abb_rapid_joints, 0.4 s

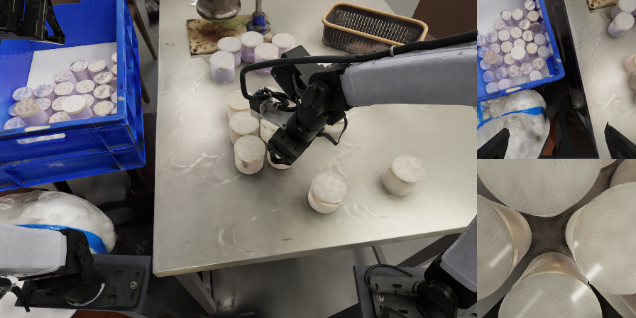R joints 38 102 63 -35 -3 -16, 286 -58 36, 19 24 -95, 82 -58 2, 64. L joints 12 76 100 -84 6 12, 276 343 313, 51 1 -86, -1 -100 -2, 92. Camera -95 9 565, 55 5 -83, 5 -100 -3
T_ROB_R: MoveAbsJ [38.1,102.0,63.4,-34.8,-3.5,-15.9], vmax, fine, tool0;
T_ROB_R: g_MoveTo 64.4;
T_ROB_L: MoveAbsJ [11.7,76.5,99.9,-83.8,5.9,11.6], vmax, fine, tool0;
T_ROB_L: g_MoveTo 91.8;

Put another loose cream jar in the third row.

T_ROB_R: MoveAbsJ [37.6,102.7,64.0,-35.0,-5.2,-16.9], vmax, fine, tool0;
T_ROB_R: g_MoveTo 57.8;
